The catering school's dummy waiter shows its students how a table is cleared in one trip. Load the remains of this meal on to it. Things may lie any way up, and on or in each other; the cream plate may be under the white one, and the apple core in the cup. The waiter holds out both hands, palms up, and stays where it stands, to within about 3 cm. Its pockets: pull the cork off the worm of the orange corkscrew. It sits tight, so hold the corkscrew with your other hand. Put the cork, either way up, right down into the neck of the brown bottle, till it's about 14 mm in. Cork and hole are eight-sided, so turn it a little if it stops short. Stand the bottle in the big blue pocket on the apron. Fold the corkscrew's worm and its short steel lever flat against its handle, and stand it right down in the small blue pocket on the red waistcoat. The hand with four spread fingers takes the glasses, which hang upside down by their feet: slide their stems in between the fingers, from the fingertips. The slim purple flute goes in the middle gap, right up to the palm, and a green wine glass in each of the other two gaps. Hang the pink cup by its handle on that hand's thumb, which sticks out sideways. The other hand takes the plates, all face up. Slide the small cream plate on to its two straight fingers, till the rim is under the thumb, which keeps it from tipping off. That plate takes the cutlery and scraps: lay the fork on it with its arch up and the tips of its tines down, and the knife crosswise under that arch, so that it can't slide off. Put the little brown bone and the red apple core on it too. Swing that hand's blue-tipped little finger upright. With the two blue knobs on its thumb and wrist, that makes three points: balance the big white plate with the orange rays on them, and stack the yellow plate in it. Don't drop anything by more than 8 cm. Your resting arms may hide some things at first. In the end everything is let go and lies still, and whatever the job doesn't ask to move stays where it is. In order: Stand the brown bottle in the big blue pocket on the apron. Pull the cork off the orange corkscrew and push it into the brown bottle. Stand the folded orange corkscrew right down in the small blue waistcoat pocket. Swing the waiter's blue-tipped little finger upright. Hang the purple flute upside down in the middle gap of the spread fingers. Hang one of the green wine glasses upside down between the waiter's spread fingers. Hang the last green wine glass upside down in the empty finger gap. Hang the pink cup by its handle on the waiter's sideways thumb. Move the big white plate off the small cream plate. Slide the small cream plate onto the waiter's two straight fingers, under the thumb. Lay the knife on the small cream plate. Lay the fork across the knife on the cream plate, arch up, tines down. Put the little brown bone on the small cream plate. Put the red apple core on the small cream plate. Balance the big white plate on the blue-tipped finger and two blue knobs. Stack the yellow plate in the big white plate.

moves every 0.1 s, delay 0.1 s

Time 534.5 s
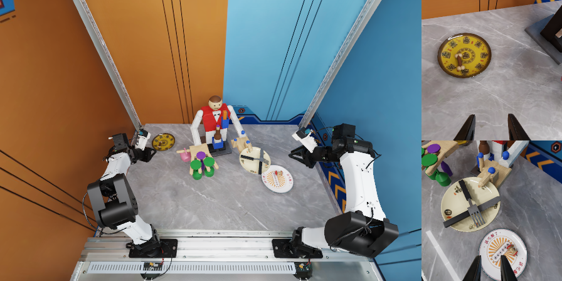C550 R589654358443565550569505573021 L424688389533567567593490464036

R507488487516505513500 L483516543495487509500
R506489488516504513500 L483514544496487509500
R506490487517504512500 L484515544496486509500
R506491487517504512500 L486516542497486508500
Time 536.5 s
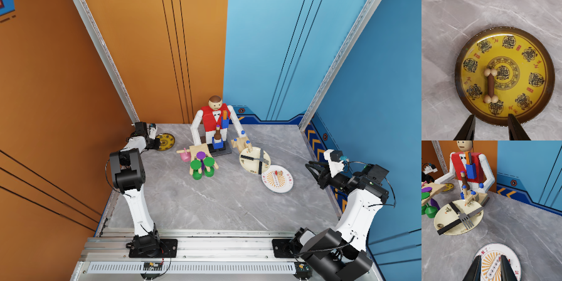C550 R602653346446527580583503555021 L418710417507581558599499490036

R494498497503498502500 L497496509502497503500
R494498497503498502500 L497496509502497503500
R494498497503498502500 L497496509502498503500
R494498497503498502500 L497496509502498503500
R494498497502498501500 L497496509502498503500
R495498497502498501500 L497496509502498503500
R495498497502499502500 L497496509502498503500
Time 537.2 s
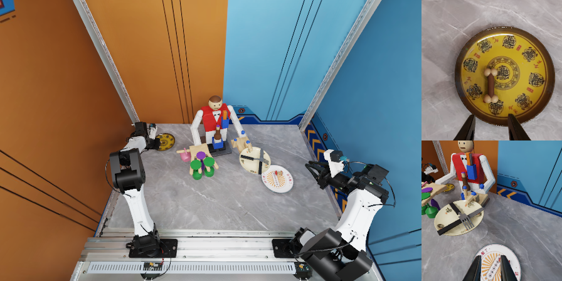C550 R602653346446527580583502556021 L418710417507581558600499490036

R495498497502499502500 L498497507501498503500
R495498498502499502500 L499498505501498502500
R495498498502499502500 L500499503
R495498498502499502500
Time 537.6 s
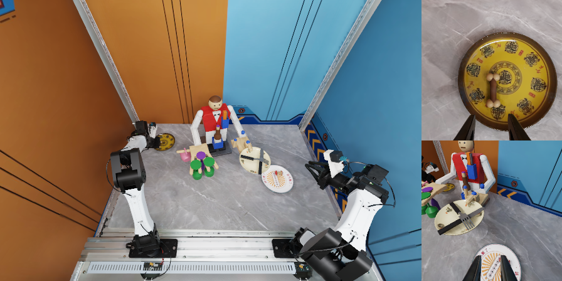C550 R602653346446527580583502556021 L418709418504581559600501491036

R495498497502499502500
R495498497502499502500
R494498497502499502500
R494498497502498502500
R494498497502498502500
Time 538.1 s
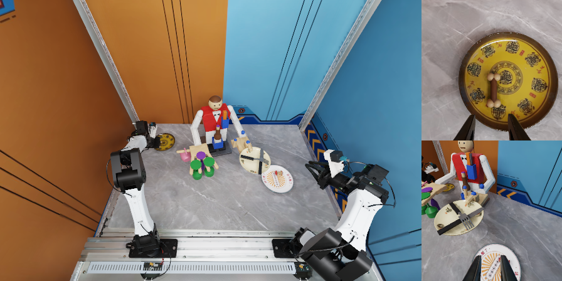C550 R602653346446527580583502555021 L418709418504581558600501492036

R494498497502498502500
R495498497502499502500
R495498498502499502500
R495498498
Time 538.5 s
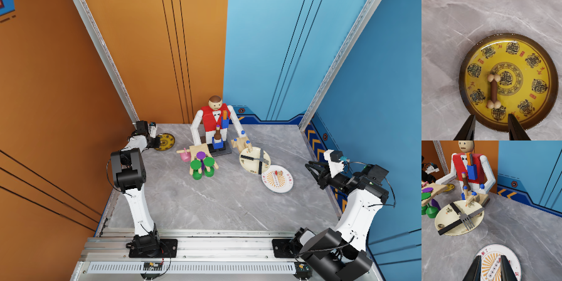C550 R601653346446526580583502556021 L418709419503581559600502492036

R495499498
R496499498
R496500498
R496500498
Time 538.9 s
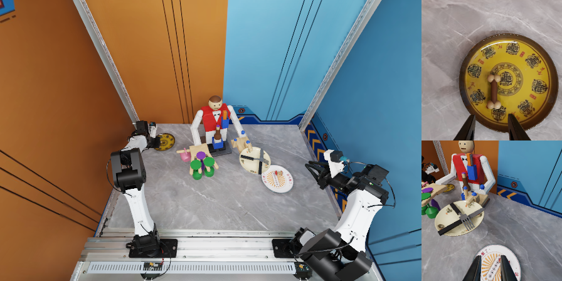C550 R601653346446526580583502556021 L418709419503581559600502492036

R496500498 L502509506
R496500498 L503516511
R496500498 L503517511
R496500498 L502517510
R496500498 L501511510
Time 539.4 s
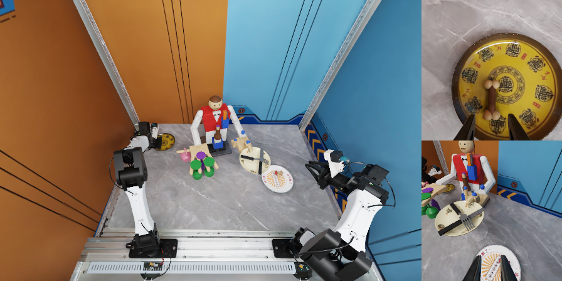C550 R601653346446526580583502556021 L419714421504581558600501492036

R496499498 L499507512
R497498499 L499504508
R499498500 L500505506
R499500500 L500506505
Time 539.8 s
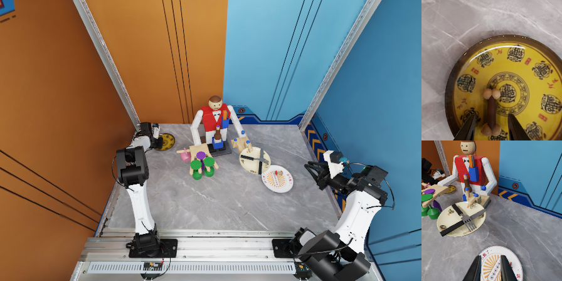C550 R600653346445525580583502556021 L419717424504581559600502492036

L500506506
L500507505
L500507505
L500506505
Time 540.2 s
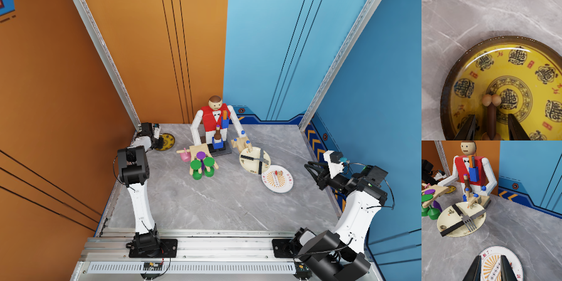C550 R600653346445524580583502556021 L419719426503581559600502492036

L500503503
hold
hold
hold
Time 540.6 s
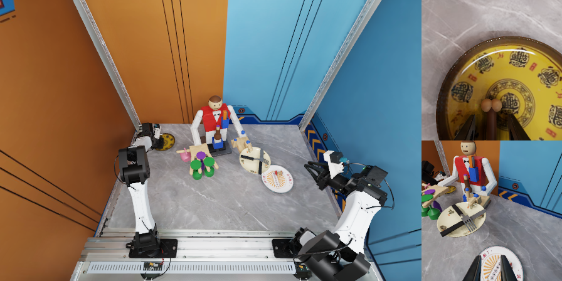C550 R600653346445524580583502556021 L419721427503581559600502492036

L500500500500501500464
L499500500500501500464
L500500500500501500486
L500501499499501500492
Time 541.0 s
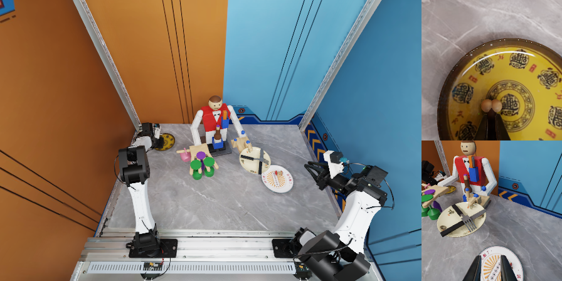C550 R600653346445524580583502556021 L419720427503581559600502492009

L500501499499501500492
L500501499499501500492
L500502498
L500503497
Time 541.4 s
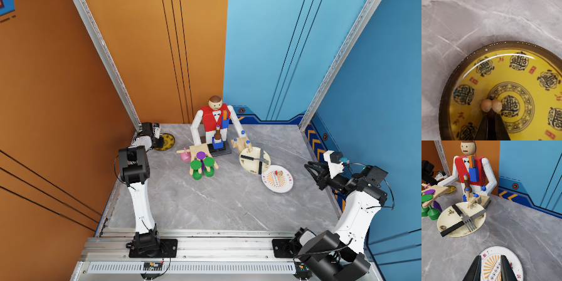C550 R600653346445524580583502556021 L419720428503580560600502492009

L500503497
L500503498
L500502498
L500502498
L500501498
L500501498
L500501498
L500501498
L500501498
hold
